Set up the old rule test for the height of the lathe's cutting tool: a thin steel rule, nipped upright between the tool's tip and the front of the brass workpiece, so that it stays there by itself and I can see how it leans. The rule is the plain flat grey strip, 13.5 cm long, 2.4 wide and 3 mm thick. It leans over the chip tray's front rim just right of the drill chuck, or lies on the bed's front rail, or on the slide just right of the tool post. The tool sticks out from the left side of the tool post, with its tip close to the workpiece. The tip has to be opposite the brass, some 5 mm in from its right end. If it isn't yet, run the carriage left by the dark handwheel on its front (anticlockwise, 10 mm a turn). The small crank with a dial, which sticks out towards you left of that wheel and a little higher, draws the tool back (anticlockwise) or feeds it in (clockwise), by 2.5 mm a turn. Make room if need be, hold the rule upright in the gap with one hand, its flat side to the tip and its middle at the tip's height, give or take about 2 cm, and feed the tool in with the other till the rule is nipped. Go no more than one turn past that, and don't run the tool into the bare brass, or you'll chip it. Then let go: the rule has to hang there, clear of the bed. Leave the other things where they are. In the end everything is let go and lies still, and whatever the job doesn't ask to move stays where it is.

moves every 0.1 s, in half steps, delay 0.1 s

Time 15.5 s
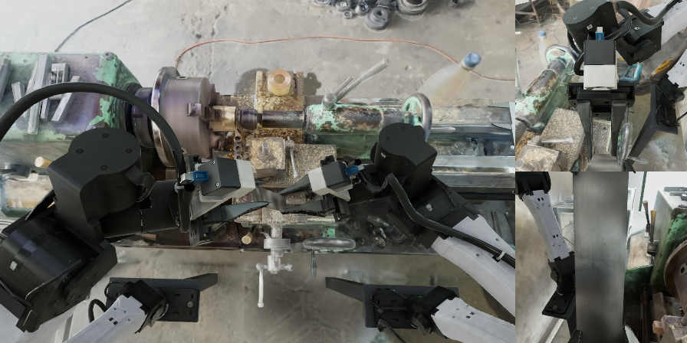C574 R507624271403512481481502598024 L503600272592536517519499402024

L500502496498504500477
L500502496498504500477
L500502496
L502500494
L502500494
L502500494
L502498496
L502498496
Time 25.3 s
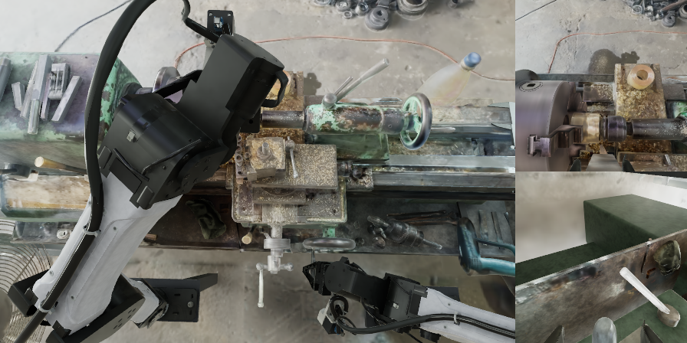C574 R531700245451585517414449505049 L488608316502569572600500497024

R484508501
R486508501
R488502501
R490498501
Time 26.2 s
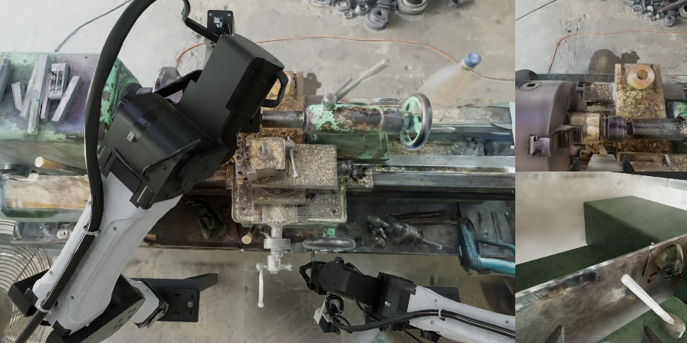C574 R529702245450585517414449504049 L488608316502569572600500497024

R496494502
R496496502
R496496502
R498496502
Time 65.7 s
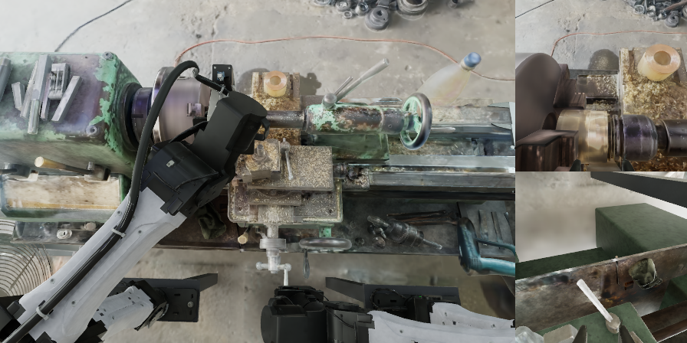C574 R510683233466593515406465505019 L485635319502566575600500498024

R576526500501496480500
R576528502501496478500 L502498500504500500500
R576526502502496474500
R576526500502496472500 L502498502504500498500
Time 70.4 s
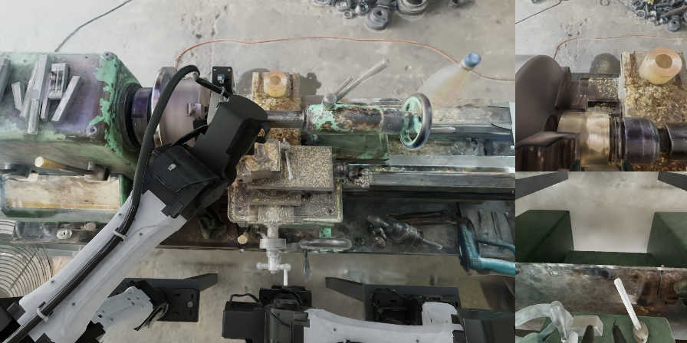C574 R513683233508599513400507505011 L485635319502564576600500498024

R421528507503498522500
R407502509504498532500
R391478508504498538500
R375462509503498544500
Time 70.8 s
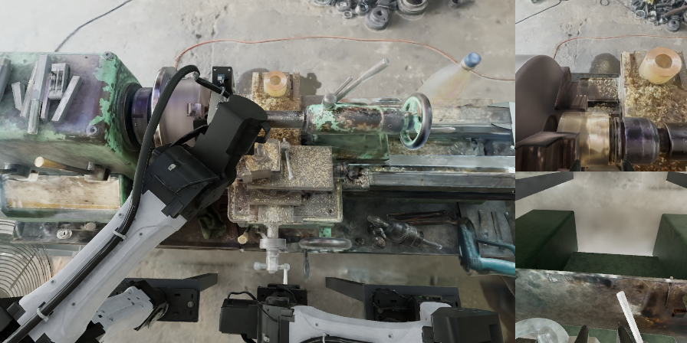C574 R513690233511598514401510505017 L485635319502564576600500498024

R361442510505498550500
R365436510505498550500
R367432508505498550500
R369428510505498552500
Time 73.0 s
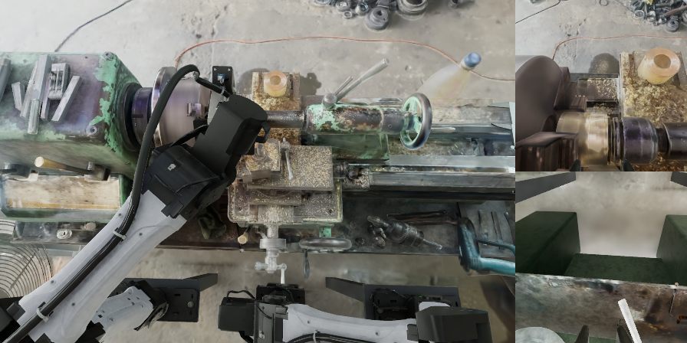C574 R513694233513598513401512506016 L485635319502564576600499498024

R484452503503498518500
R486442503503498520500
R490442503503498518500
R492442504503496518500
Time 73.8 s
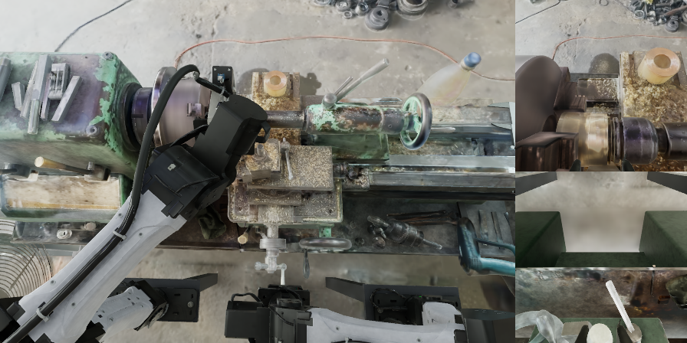C574 R511684233501599514400500505016 L485635319502564576600499498024

R494484504504498504500
R494486504504498506500
R492486502502498506500
R494488502
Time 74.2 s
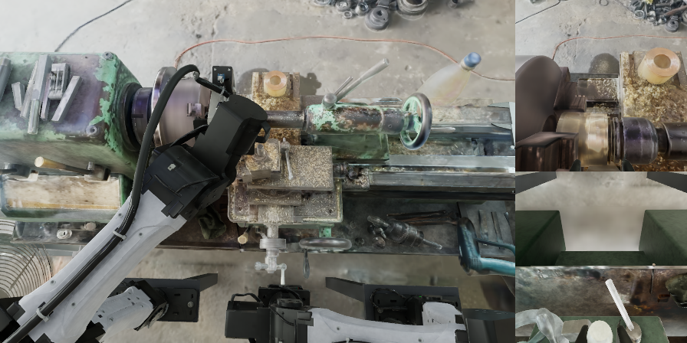C574 R511684233501599514400500505016 L485635319502564576600499498024

R494490502
R494494500
R494494500
R496496500
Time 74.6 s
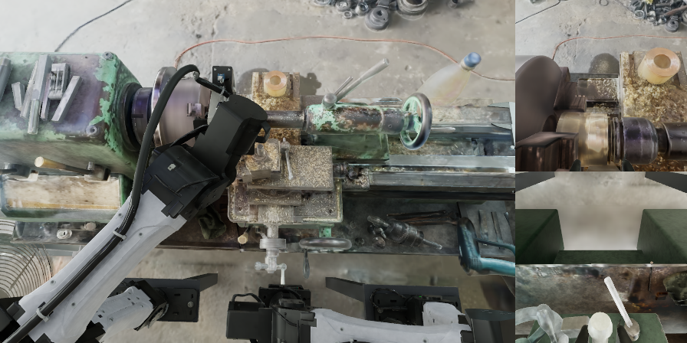C574 R511683233500599515400499505016 L485635319502564576600499498024

R496496500
R496496500
R496496500
R496496500
R496496500
R496498500
R496498500
R496498500
R496498500
R496498500
R496498500
R496498500
R496498500
R490496501501500486500
R486496503500500470500
R470522504499500476500
R462552504501500490500
R496558504501500486500
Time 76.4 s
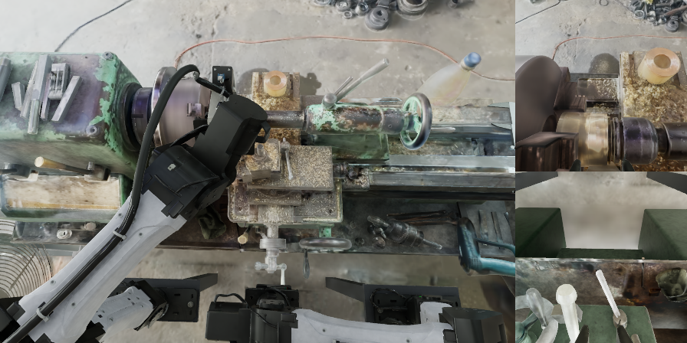C574 R505679234503599515400502505016 L485635319502564576600499498024

R500552502501500490500
R494546502500500496500
R492544504500500498500
R500544502500500494500
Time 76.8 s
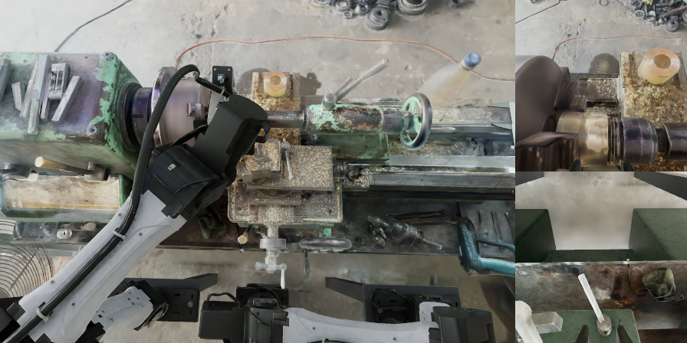C574 R499681234496599515400495505016 L485635319502564576600499498024

R510544503501500490500
R514544501501500488500
R514542501501500488500
R514540501501500490500
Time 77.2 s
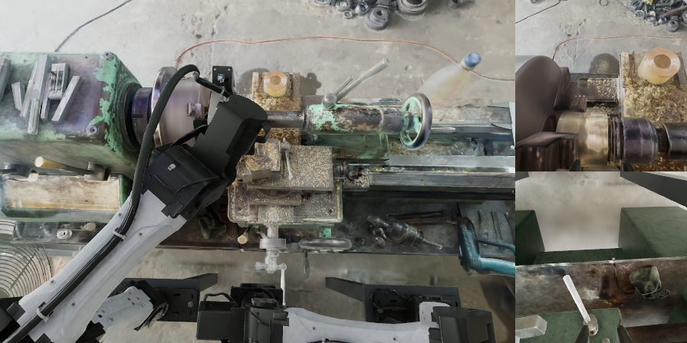C574 R495681234490598515401489505016 L485635319502564576600499498024

R512538503501500490500
R514538501501500488500
R520540501499500486500
R522540501499500486500
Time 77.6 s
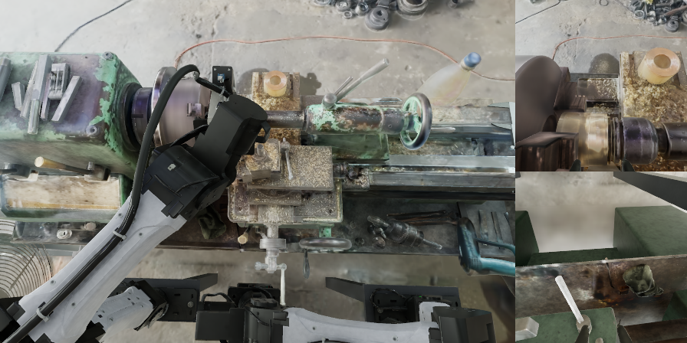C574 R493681234487598515401486505016 L485635319502564576600499498024

R522540501499500484500
R524540501499500484500
R524540501499500484500
R524538501499500484500
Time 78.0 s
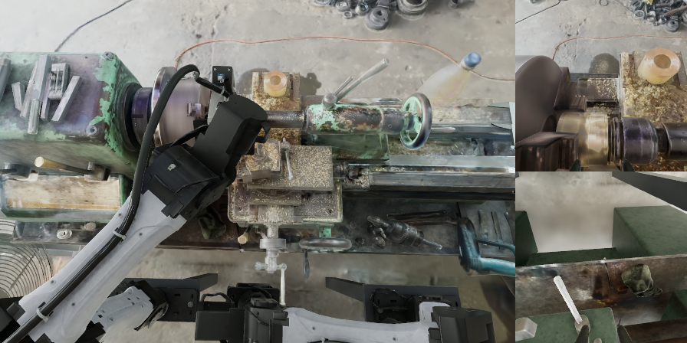C574 R493681234487598515401486504016 L485635319502564576600499498024

R522534499499500486500
R518522499501500490500
R510510499
R506504500
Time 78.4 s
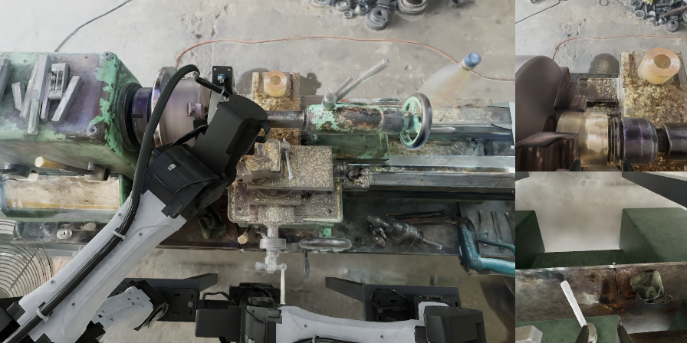C574 R494685234492598515401491504016 L485635319502564576600499498024

R504502502
R504502500
hold
hold
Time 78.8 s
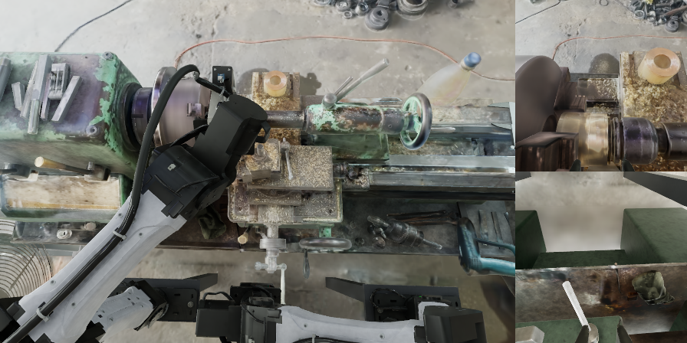C574 R495685234492599515400492504016 L485635319502564576600499498024

hold
hold
R504476500500500498512
R508452500500500494512
R504434500500500498518
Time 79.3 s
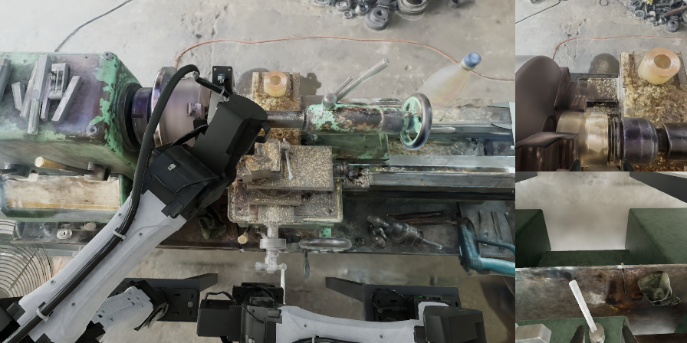C574 R498685234498599515400497504025 L485635319502564576600499498024

R490426501500500504512
R506440500500500504507
R512450501500500504500
R514458499500500506500
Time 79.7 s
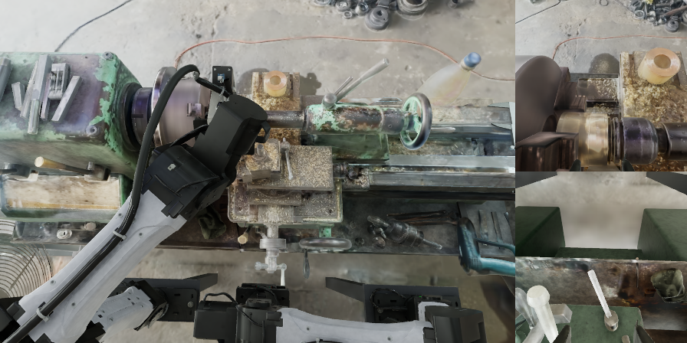C574 R502679234505599515400505504040 L485635319502564576600499498024

R512458499499500510500
R512462499499500510500
R518470499500500506500
R516476499
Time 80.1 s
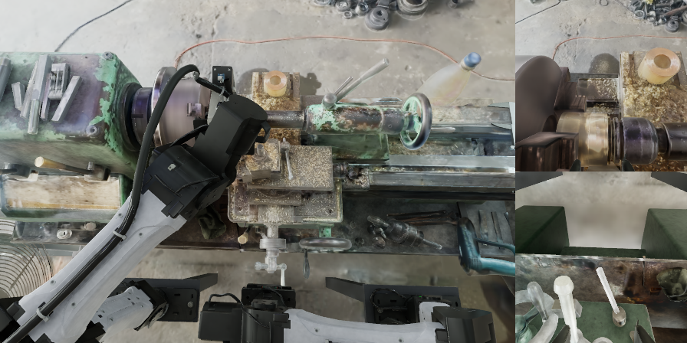C574 R505677234506599515400506504041 L485635319502564576600499498024

R516476499500500506500
R514474499500500508500
R514474499500500508500
R510474499500500508500
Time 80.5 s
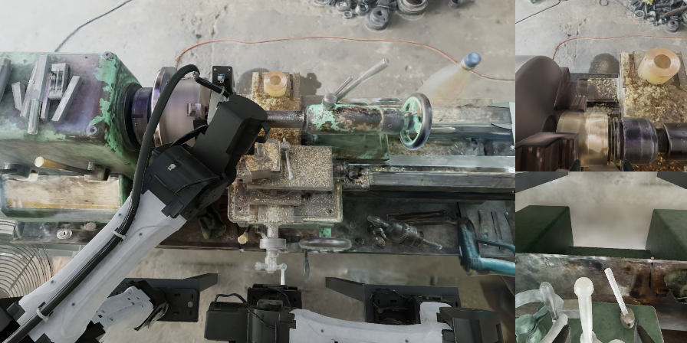C574 R508677234508599515400508504041 L485635319502564576600499498024

R504476500500500508500
R498476500500500508500
R498476500500500508500
R496476498499500510500
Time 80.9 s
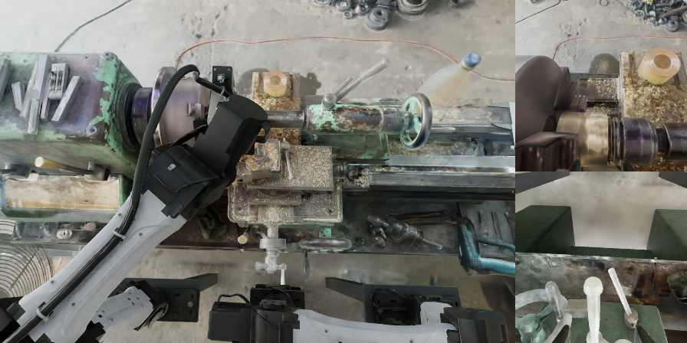C574 R509677234509598515400508504041 L485635319502564576600499498024

R496476498499500510500
R496480500500500508500
R498488500
R498496498
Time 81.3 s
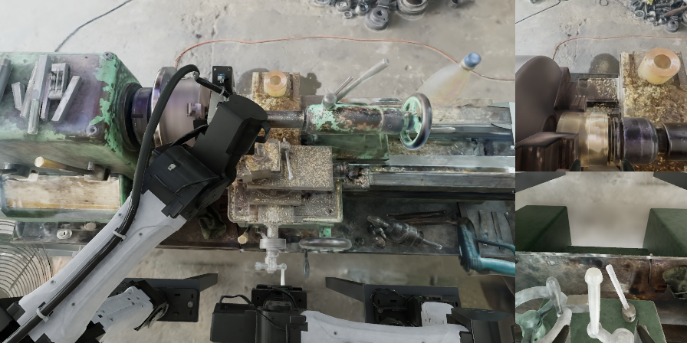C574 R509674234506599515400505504041 L485635319502564576600499498024

hold
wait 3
R504518498500500502496
R510540499
R512554499500500500494
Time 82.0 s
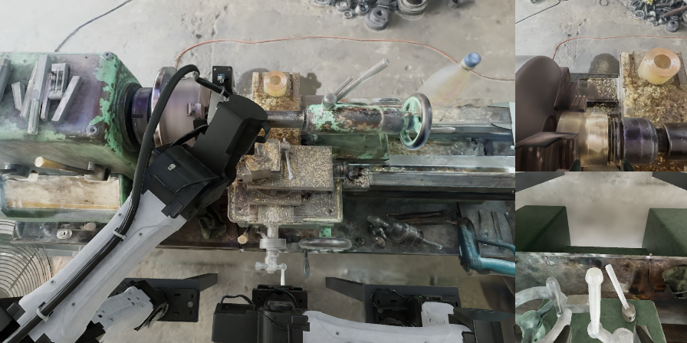C574 R510675234505599515400504504038 L485635319502564576600499498024

R512558499498500496494
R506546500500500498494
R504538498500500496494
R498530500500500496494
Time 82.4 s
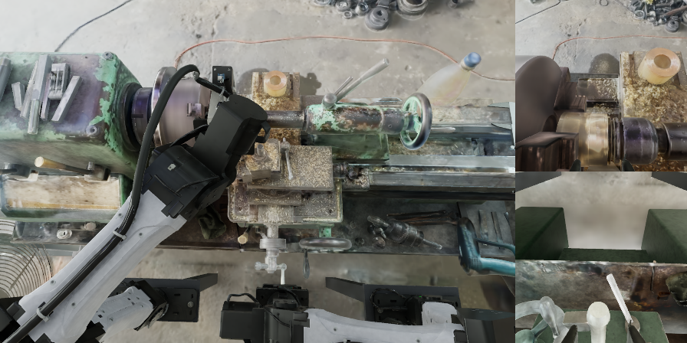C574 R511682234504599515400503504030 L485635319502564576600499498024

R492528500500500496494
R482532501500500496494
R476538501498500496494
R478536501498500496494
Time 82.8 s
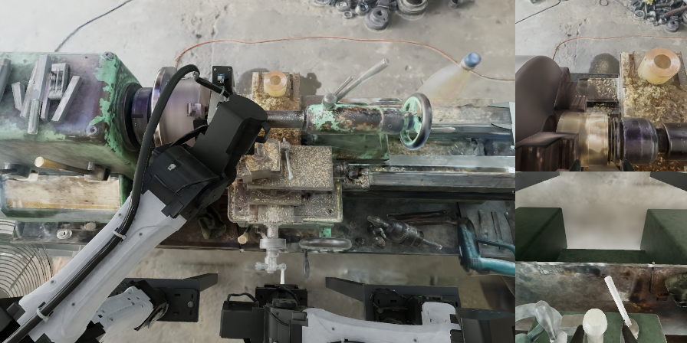C574 R510683234503599515400503504021 L485635319502564577600499498024

R470528500500500500500
R464522500
R460522502500500506500
R460518502500500506500
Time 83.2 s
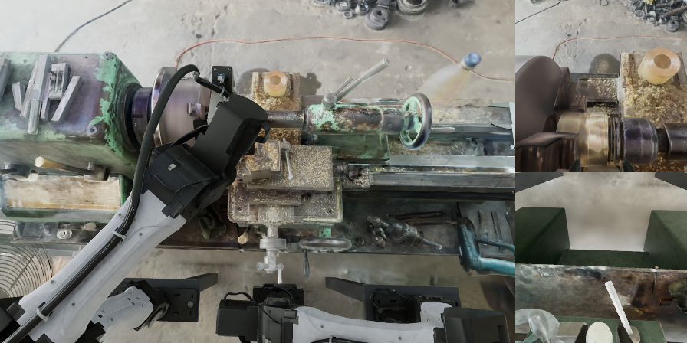C574 R509686234505599515400505504017 L485635319502564577600499498024

R460514502500500506500
R456512501500500508500
R454510501502500508500
R452508501501500510500
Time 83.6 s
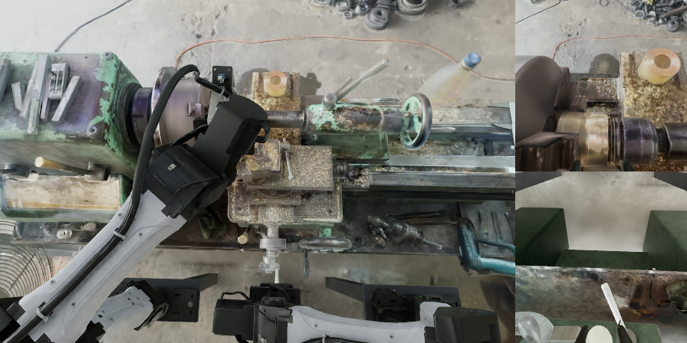C574 R508688234505599515400505504017 L485635319502564577600499498024

R456508501501500510500
R460506502500500508500
R464504502500500508500
R464504502500500508500
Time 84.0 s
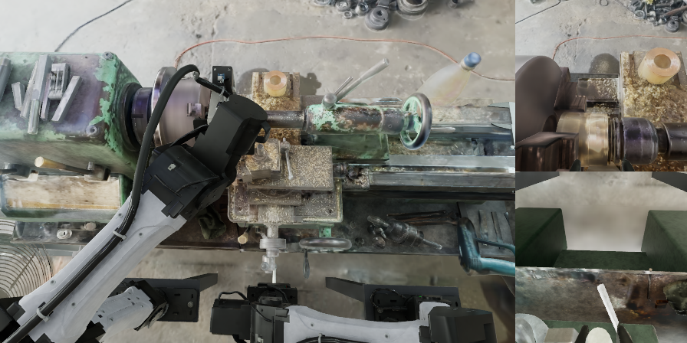C574 R506688234505599515400504504017 L485635319502564577600499498024

R466504502500500508500
R466504500500500508500
R470502500500500508500
R478500501
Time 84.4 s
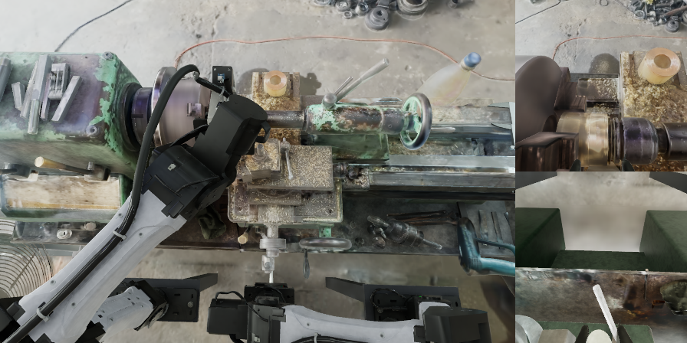C574 R504689234503599515400503504017 L485635319502564577600499498024

R488500501
R496500500
hold
R504502498
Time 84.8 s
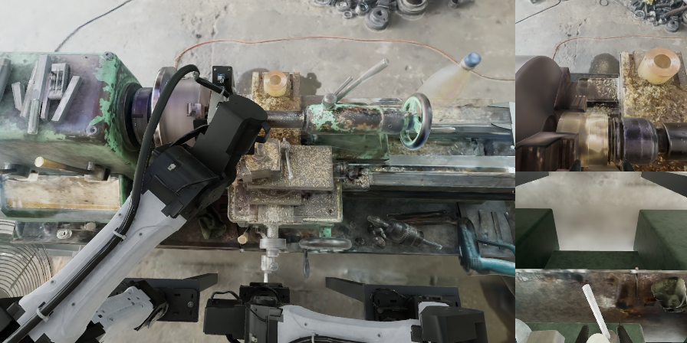C574 R501688234500599515400500504017 L485635319502564577600499498024

R504502498
R504502498
R504502500
R504502500
R504502498
R504502498
R504502498
R504502500
R504502500
R504502498
R504502498
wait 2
R492496500502500506500
R482490501501500516500
R460476502501500522500
R442464503501500524500
R434450502500500528500
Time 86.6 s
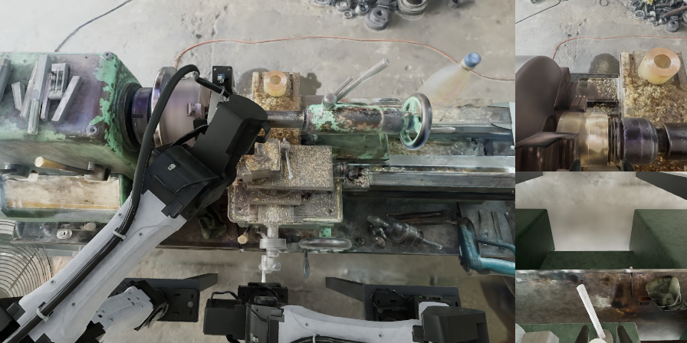C574 R500688234497599515400497504017 L485635319502564577600499498024

R424438502502502532500
R426430502502502536500
R428424504502502538500
R434420504502502538500
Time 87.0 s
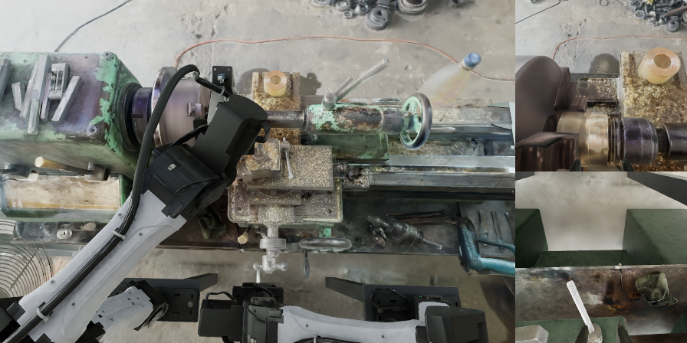C574 R497686234494599515400493503017 L485635319502564577600499498024

R436412504502504540500
R436414504502504540500
R438416504502504538500
R440420503502504536500
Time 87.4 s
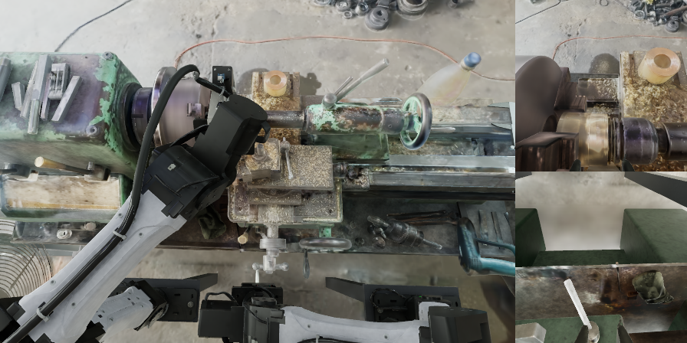C574 R496684234492598515400492502017 L485635319502564577600499498024

R440422503502504536500
R440424505502504536500
R440424505502504536500
R442424505502504536500
R442424505502504536500
R458432504501504524495
R474440502501504512495
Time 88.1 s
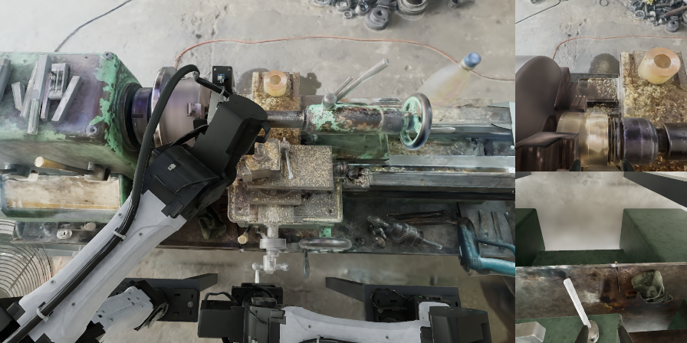C574 R496684234492598515400492502016 L485635319502564577600499498024

R486448501500504502494
R498466502500504494495
R508486502501504486500
R522492501501504480500
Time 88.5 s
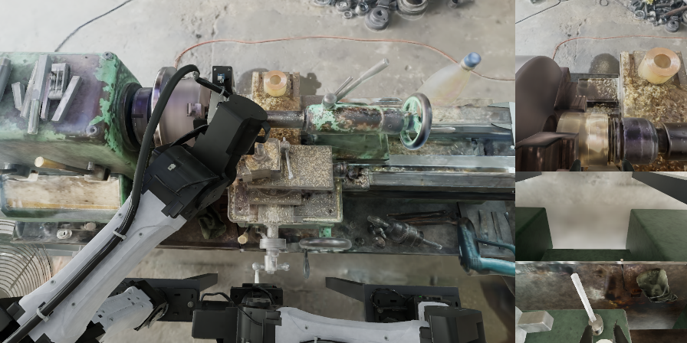C574 R497681234498599515400498502012 L485635319502564577600499498024

R528476500501504486500
R538458500500504492507
R546454501502504500500
R556450499502504506500
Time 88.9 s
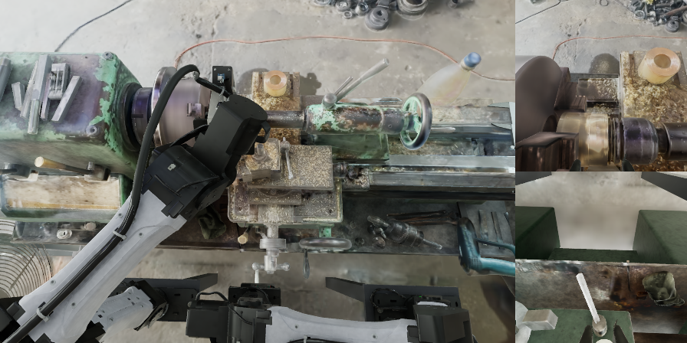C574 R497681234502599515400502503012 L485635319502564577600499498024

R568450500501502510514
R578452501501502510500
R584468499502500508496
R582492499502500506494
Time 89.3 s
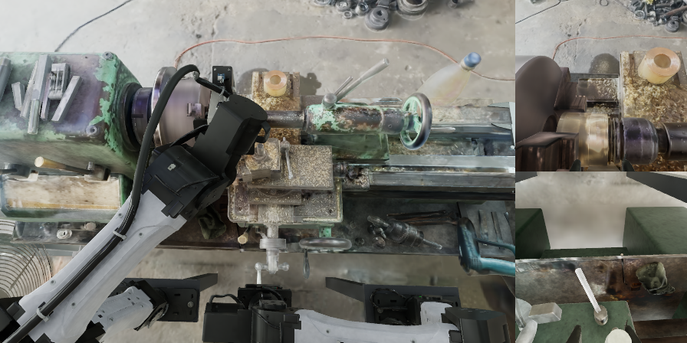C574 R500675234490598515401490504024 L485635319502564577600499498024

R592516497500500500495
R598536498500500496500
R600552496500500492500
R602564496501500488500
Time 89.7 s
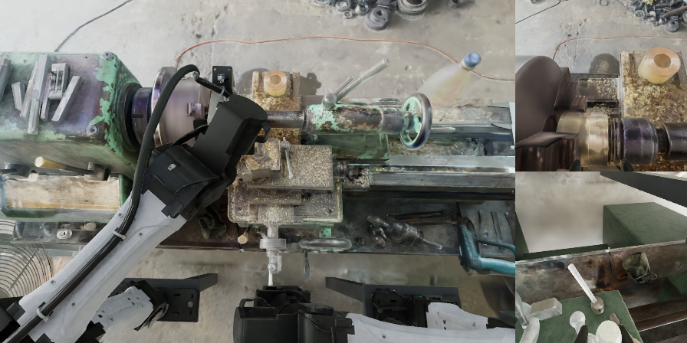C574 R504672234474595516404473504017 L485635319502564577600499498024

R592566497499500480500
R584570497499500480500
R572566498499500484500
R566556498501500488500
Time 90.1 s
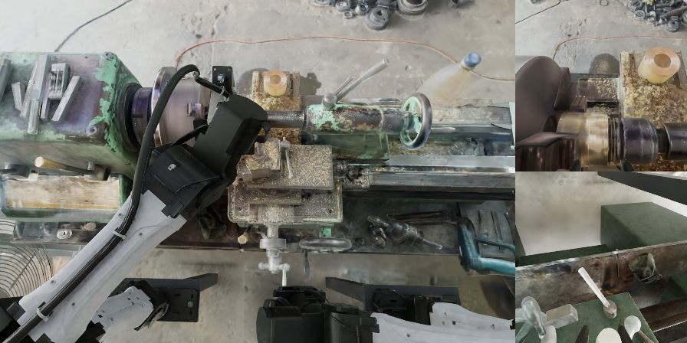C574 R511677233471594516405470504017 L485635319502564577600499498024

R560546499501500486500
R558544499499500484500
R556546499499500484500
R554550499499500484500
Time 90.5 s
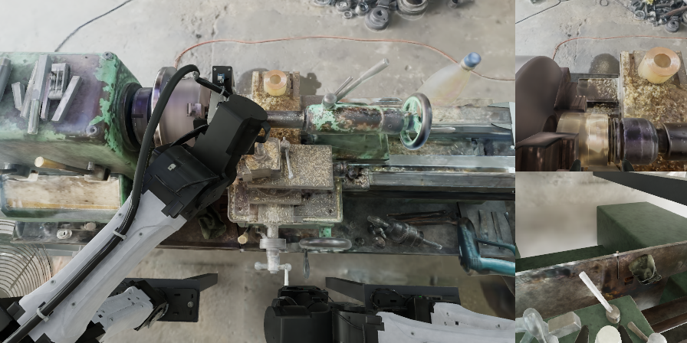C574 R512679233467593516406466504017 L485635319502564577600499498024

R554552499499500482500
R554548499499500480500
R554544499499500480500
R554542499499500480500
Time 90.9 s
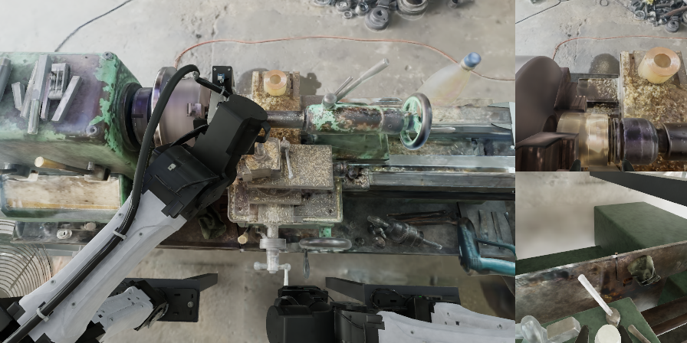C574 R512681233466592516407465504017 L485635319502564577600499498024

R554542499499500478500
R556540499499500478500
R554540499499500478500
R554540499499500478500
R554540499499500478500
R554540499499500478500
R538530500500500464495
R520520501499500448495
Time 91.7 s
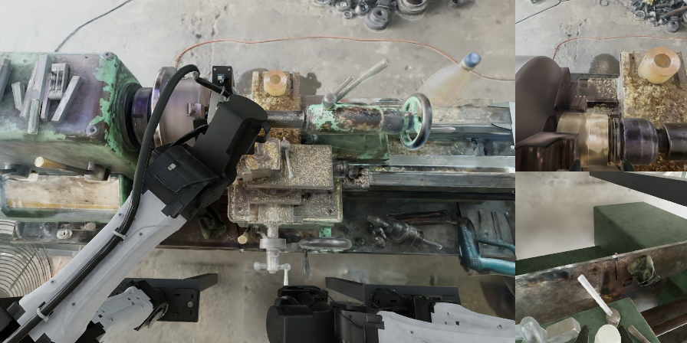C574 R512681233467593516406466504016 L485635319502564577600499498024

R502508500497500440494
R484500501499500444495
R474518502500500466500
R464542504501500488500
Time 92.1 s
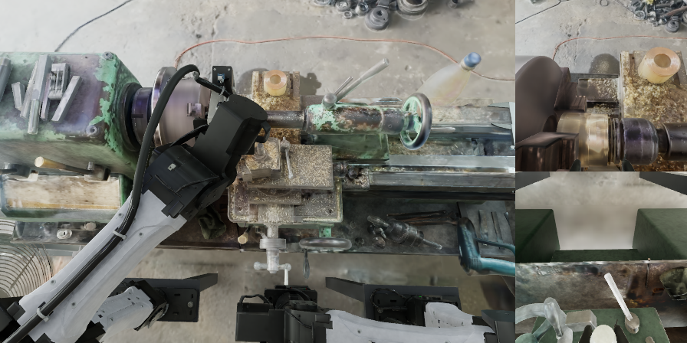C574 R513680233499599515400498504012 L485635319502564577600499498024

R452550505502500504507
R442554505501500510500
R430544506503500518514
R424522506502502526500
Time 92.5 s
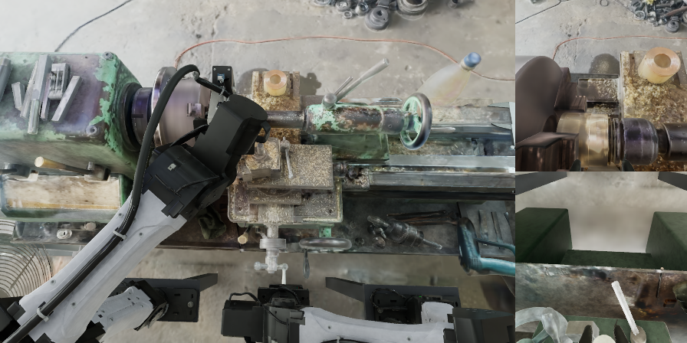C574 R511686233505599514400505503016 L485635319502564577600499498024

R428498504502502528496
R436484504502502526494
R430472506502502528494
R430462506502502528500
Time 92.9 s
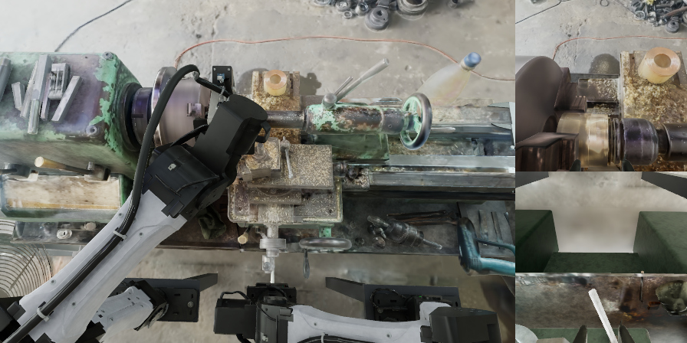C574 R504690233498599515400498503019 L485635319502564577600499498024

R432458504502502526500
R424446506502502528500
R420434505502502530500
R430440506502502528500
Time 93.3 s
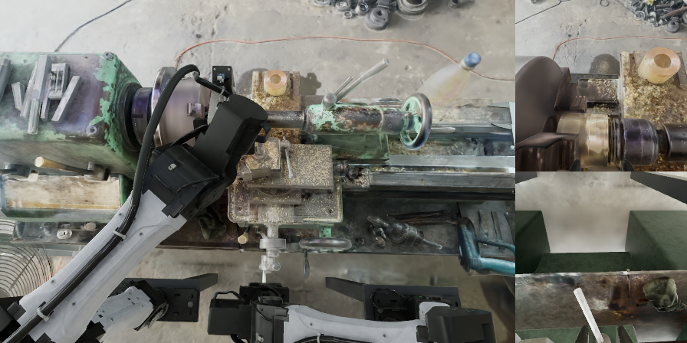C574 R499689234494599515400493503017 L485635319502564577600499498024

R440446505502502526500
R450456503503502522500
R454460503503502522500
R456460505503502522500
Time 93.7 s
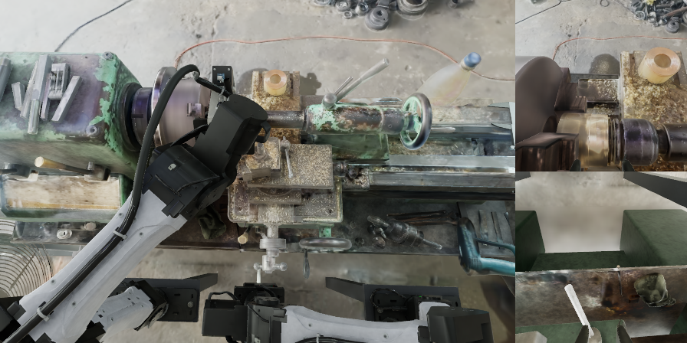C574 R497687234491599515400491503017 L485635319502564577600499498024

R456460505503502522500
R456462505503502520500
R456462505503502520500
R466470504501502510500 L500498498500500500490
R478480503502502498500
R488490501503502490500 L500500498500500500514
R496498500501502484500 L500498498500500500514
